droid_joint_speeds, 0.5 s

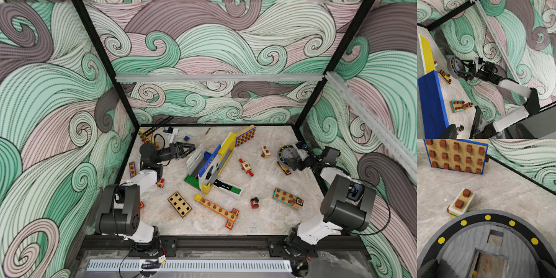R joints -29 94 53 -4 -45 -50, 407 -394 125, 78 38 -51, 54 -82 21, 90. L joints -2 87 42 62 73 -78, 336 132 285, 25 -96 8, -47 -5 88, 53. Camera -116 52 876, 65 1 -76, 0 -100 -1

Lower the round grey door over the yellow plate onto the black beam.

[0.00, 0.03, 0.00, -0.04, -0.02, -0.02, 0.49, 0.00, 0.00, 0.00, 0.00, 0.00, 0.00, 0.44]
